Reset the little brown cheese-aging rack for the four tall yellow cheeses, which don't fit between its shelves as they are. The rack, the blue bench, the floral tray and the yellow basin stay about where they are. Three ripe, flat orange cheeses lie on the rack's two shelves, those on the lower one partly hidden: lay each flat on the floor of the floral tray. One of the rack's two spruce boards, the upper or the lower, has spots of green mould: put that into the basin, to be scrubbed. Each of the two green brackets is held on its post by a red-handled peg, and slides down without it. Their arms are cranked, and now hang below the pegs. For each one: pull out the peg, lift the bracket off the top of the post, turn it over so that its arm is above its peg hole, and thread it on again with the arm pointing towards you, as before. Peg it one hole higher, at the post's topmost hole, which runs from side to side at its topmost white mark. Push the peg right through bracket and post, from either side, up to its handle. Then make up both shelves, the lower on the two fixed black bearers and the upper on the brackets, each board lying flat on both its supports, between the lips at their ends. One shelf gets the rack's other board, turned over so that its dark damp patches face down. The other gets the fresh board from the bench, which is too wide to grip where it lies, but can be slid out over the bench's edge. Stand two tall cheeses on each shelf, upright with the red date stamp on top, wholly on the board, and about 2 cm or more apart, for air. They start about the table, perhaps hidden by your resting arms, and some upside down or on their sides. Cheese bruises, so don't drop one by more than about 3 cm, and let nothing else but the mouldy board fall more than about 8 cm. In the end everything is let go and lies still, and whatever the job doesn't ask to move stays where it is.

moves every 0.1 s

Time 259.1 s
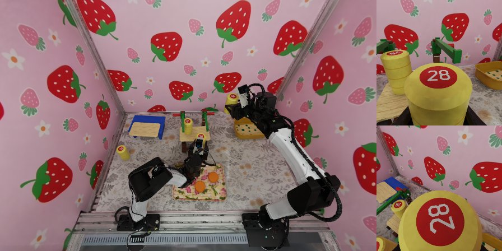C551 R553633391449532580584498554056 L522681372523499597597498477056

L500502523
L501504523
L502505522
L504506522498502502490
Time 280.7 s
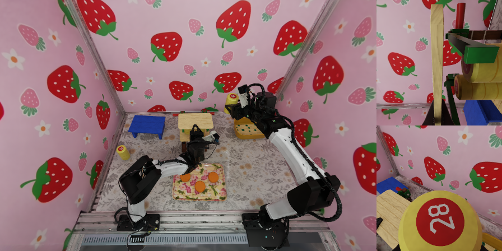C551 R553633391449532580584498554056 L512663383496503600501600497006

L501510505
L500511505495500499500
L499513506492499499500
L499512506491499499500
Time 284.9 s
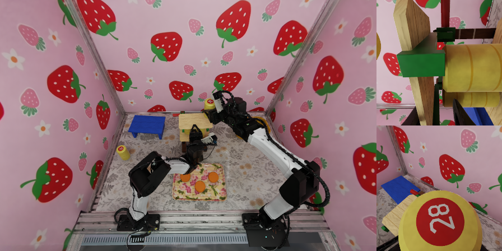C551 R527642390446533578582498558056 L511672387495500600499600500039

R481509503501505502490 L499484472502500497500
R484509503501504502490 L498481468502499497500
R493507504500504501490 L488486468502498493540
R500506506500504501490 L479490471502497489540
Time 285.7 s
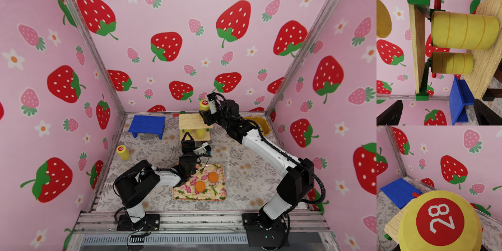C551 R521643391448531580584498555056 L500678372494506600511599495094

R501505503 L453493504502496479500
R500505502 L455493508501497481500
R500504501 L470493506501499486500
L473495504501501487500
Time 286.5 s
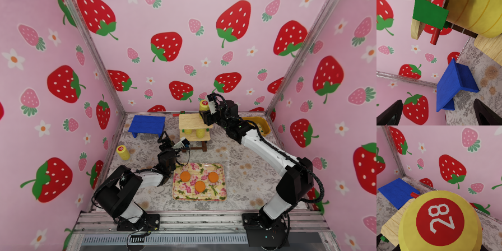C551 R521644391450532580584498554056 L474680376488510599536593495094

L472500498500502487500
L464503497499501486500
L471499498500500488500
L475500495500501487500
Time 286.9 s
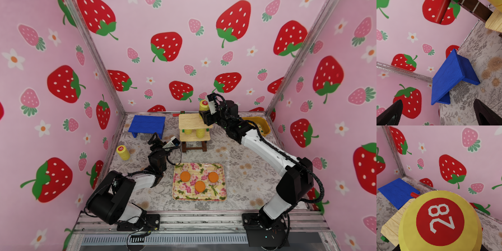C551 R521644391450532580584498554056 L462683376487514598547588494094

L474503492499501486500
L465507489499500485500
L473503492500499487500
L477504489500500486500
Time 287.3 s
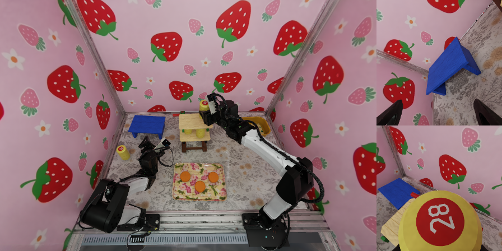C551 R521644391450532580584498554056 L451686373486518597558581493094

L477506487500500485500
L469509482499499483500
L468511480499498481500
L473513478499499479500
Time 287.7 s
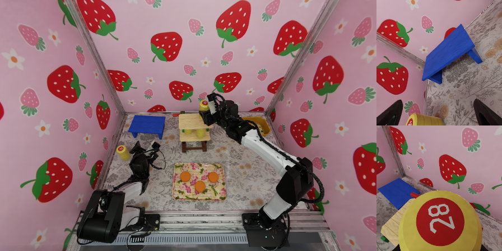C551 R521644391450532580584498554056 L440691368484523596571571495094

L481512480500500481500
L481513480500499479500
L480514480500498477500
L486509485501499482500
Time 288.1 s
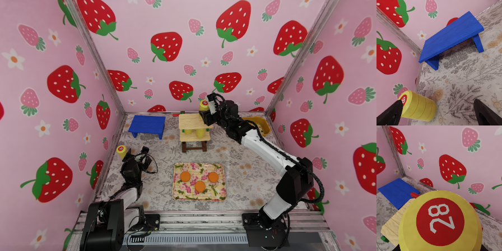C551 R521644391450532580584498554056 L430697360484528595584554498094

L486509488501499481500
L483510489501498479500
L473512490501496476500
L471514491501496474500
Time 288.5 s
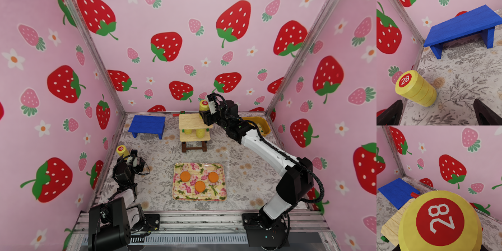C551 R521644391450532580584498554056 L422700357482531593592539504094

L475512497502498475500
L480503502505499479500
L483493508508500484500
L490484511509502491500
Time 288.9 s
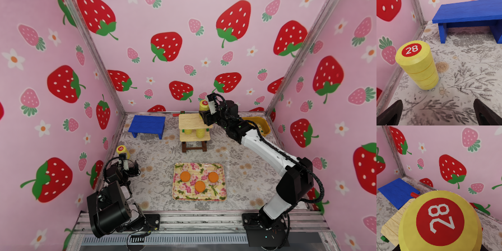C551 R521644391450532580584498554056 L413709353485540590599511511094

L490482511509501495500
L490484509508501496500
L486487507507500496500
L486488507506500497500
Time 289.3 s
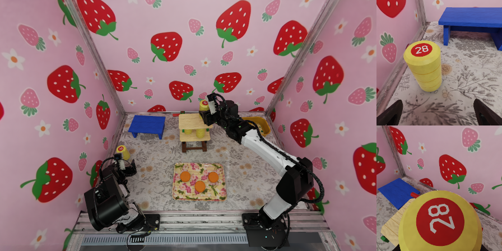C551 R521644391450532580584498554056 L410709354487539591599502513094

L488487508506500499500
L493486508506501500500
L492487507506501501500
L490488506506500500500
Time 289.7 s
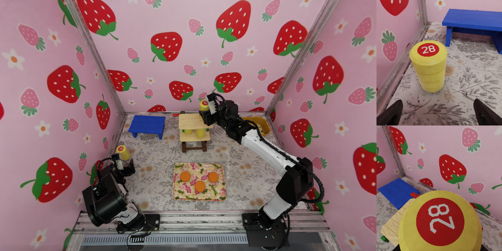C551 R521644391450532580584498554056 L409709354488538592599498514094

L488489505505500500500
L491487506505500501500
L494485507505501503500
L496487507504501503500
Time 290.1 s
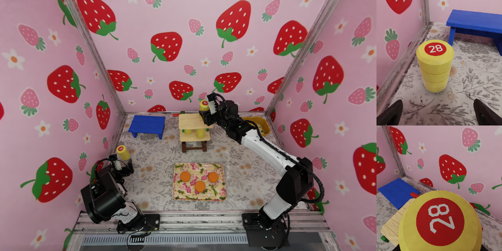C551 R521644391450532580584498554056 L407709354488537592599495515094

L496487506504501504500
L496487506504501504500
L496488506504501504500
L496489506503501504500
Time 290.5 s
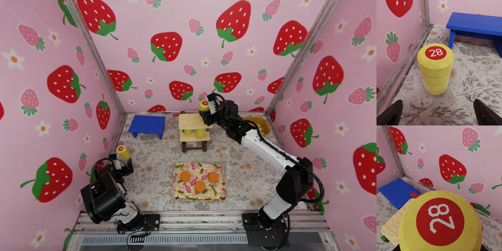C551 R521644391450532580584498554056 L406708355488536592599495515094

L498492504502501503500
L499495502
L501498500
hold
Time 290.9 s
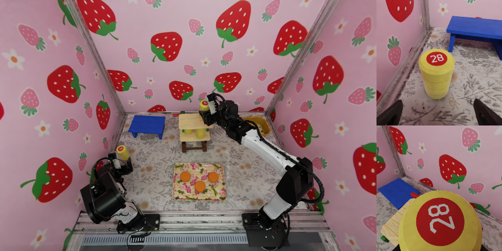C551 R521644391450532580584498554056 L405707356488534593599497514094

hold
hold
hold
hold
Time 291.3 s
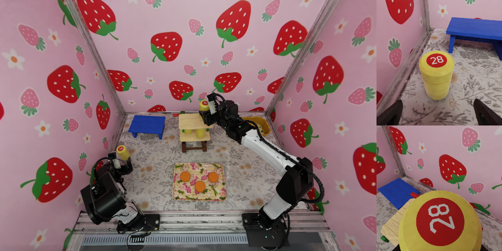C551 R521644391450532580584498554056 L405706356487533593599498514094

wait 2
R500508504 L498506507
R500516508499500499490 L496510514
R500521511498500499490 L493513522
R500522514 L491512527
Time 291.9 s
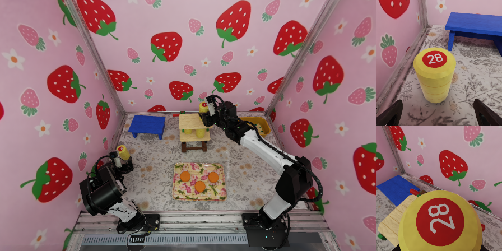C551 R521649392450534579584498554056 L405710360490536593599497512094

R500516512 L491505520502497501500
R501511511 L490502518503497501500
R502504509 L491502516503496501500
R502501509 L492504518502497500500
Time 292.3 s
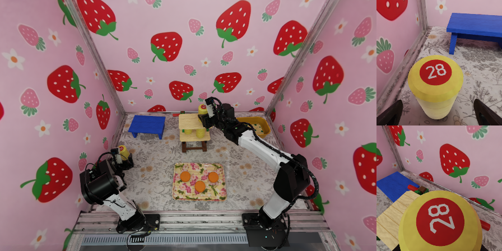C551 R520653393450536579584498554056 L404711366490534593599498512094

R502501508 L494505515501497500500
R502503507 L494504512501497499500
R502504507 L494505509500496499500
R503506507 L494506509500496499500
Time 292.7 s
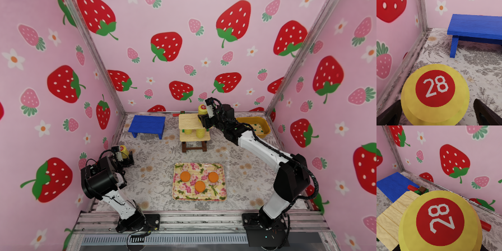C551 R520654393449535579584499555056 L403712369489534594599498512094

R503505507 L495506508500497499500
R503506507 L495506506500497499500
R502506507 L496505503500497499500
R502504508 L497504501500497499500
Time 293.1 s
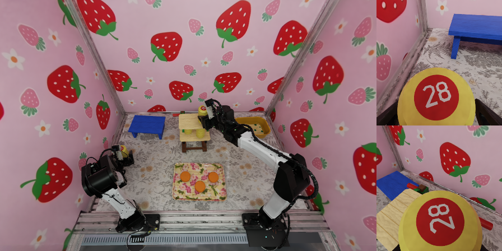C551 R520656393449535579584499555056 L403712371489533594599499512094

R502502508 L497504501
R502502507 L497505501
R503502507 L497504501
R503502507501500500527 L498504501
